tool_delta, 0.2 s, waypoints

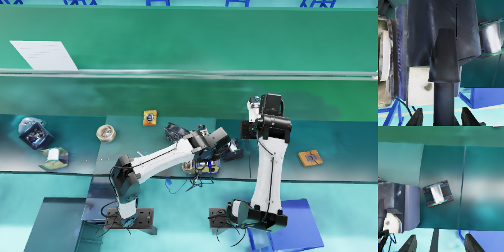R 230 669 401, -1 88 48, 100 1 1, 51. L 82 803 357, 20 93 30, 97 -23 7, 41. Camera 976, 0 85 53, 100 0 0

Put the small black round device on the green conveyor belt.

R500500500500500500499 L500500500500500500502
